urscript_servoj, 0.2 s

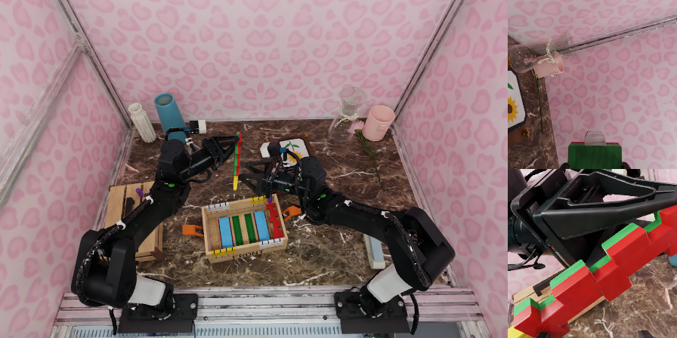R joints 38 90 50 37 -32 16, 304 50 266, 34 94 -3, 89 -33 -32, 51. L joints -16 82 51 31 39 -74, 380 82 305, 57 -82 -1, -23 -17 96, 30. Camera -136 20 940, 55 1 -83, -1 -100 -2
servoj([0.6692, 1.5694, 0.8699, 0.6527, -0.5531, 0.2790]) # right
rq_move(112) # right
servoj([-0.2816, 1.4380, 0.8879, 0.5410, 0.6849, -1.2839]) # left
rq_move(172) # left

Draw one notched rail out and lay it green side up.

servoj([0.7596, 1.6272, 0.9795, 0.4817, -0.5219, 0.3589]) # right
rq_move(109) # right
servoj([-0.2677, 1.5139, 0.9759, 0.3423, 0.5475, -1.1281]) # left
rq_move(255) # left
